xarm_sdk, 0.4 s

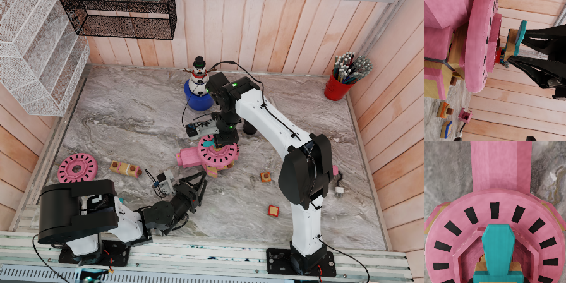R 329 -44 132, -3 20 -98, 97 24 2, 30. L 205 -3 116, 82 -57 -8, 15 8 98, 43. Camera -91 -30 853, 50 1 -86, 4 -100 2
right.set_servo_cartesian([328.8, -43.8, 132.3, 178.7, -11.8, 104.4])
right.set_gripper_position(282)
left.set_servo_cartesian([205.3, -3.1, 115.8, 94.6, 9.1, 55.6])
left.set_gripper_position(404)

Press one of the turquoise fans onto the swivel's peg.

right.set_servo_cartesian([327.8, -43.7, 112.3, 181.6, -10.9, 103.8])
right.set_gripper_position(178)
left.set_servo_cartesian([205.4, -3.3, 115.9, 94.6, 9.1, 55.6])
left.set_gripper_position(399)
